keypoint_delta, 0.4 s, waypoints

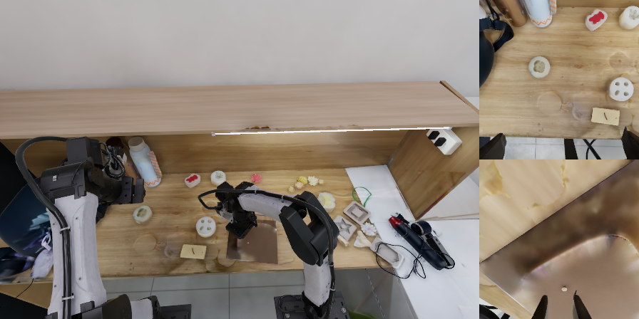R 5 812 387, 2 100 -2, 62 1 79, 18. L -325 537 378, -5 86 50, 100 1 8, 92. Camera 864, 0 72 69, 100 0 0

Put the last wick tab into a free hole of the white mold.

R527515490494501499499501507 L500500500500500500500500500
